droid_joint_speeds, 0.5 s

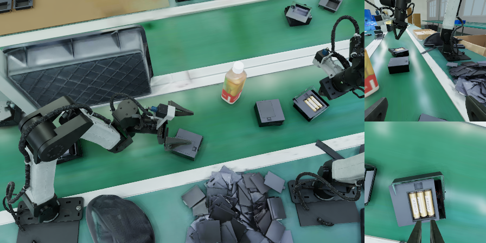R joints -14 83 60 -53 -9 -34, 292 -466 107, 27 8 -96, 36 -93 2, 10. L joints -51 121 46 75 47 0, 195 -21 120, -15 -99 -1, -99 15 1, 93. Camera -148 7 884, 43 -1 -90, -7 -100 -2

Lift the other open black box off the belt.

[-0.19, 0.19, 0.07, 0.03, -0.03, -0.34, 0.89, 0.00, 0.00, 0.00, 0.00, 0.00, 0.00, 0.00]
